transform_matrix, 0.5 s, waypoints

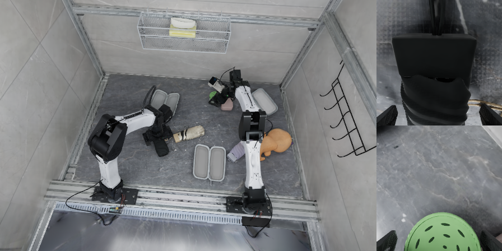R 583 -142 42, 30 56 -77, 87 -49 -2, 94. L 285 142 20, -1 0 -100, 47 -88 0, 94. Camera -180 -24 985, 51 2 -86, 7 -100 2
right matrix: 0.384 0.873 0.300 0.583 0.666 -0.488 0.564 -0.142 0.639 -0.017 -0.769 0.042; gripper: 0.094
left matrix: 0.884 0.468 -0.010 0.285 0.468 -0.884 -0.002 0.142 -0.009 -0.003 -1.000 0.020; gripper: 0.094

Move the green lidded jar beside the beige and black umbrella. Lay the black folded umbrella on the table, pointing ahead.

right matrix: 0.397 0.862 0.316 0.586 0.665 -0.507 0.548 -0.145 0.633 -0.007 -0.774 0.042; gripper: 0.090
left matrix: 0.883 0.469 -0.005 0.284 0.469 -0.883 0.001 0.144 -0.004 -0.003 -1.000 0.017; gripper: 0.089
